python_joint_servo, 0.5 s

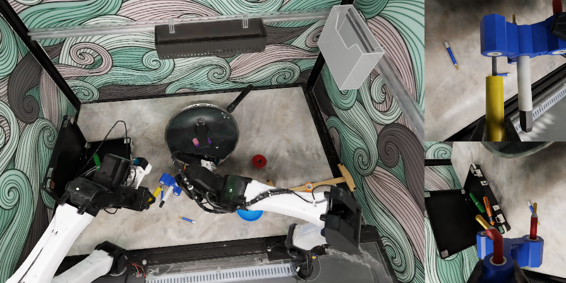R joints 65 83 61 -18 9 101, 207 63 207, 49 61 -62, -41 -46 -78, 24. L joints -28 57 59 -71 19 -12, 155 161 203, 16 -45 -88, -36 -85 37, 16. Camera -116 -31 968, 52 -2 -86, -9 -100 -3
right.servo_j([1.128, 1.449, 1.070, -0.313, 0.163, 1.759])
right.gripper.move(0.024)
left.servo_j([-0.482, 0.993, 1.034, -1.232, 0.336, -0.208])
left.gripper.move(0.016)

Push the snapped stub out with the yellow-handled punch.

right.servo_j([1.135, 1.455, 1.076, -0.314, 0.176, 1.765])
right.gripper.move(0.000)
left.servo_j([-0.475, 0.992, 1.039, -1.226, 0.341, -0.198])
left.gripper.move(0.000)
